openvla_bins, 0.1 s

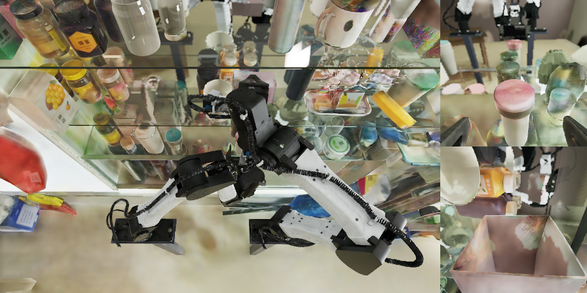R 80 -148 618, 9 -73 68, 3 -68 -73, 61. L 89 5 931, 0 -82 57, 100 2 2, 94. Camera 951, 0 -47 -88

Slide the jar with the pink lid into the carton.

129 130 128 125 116 124 161 127 123 132 128 128 126 215
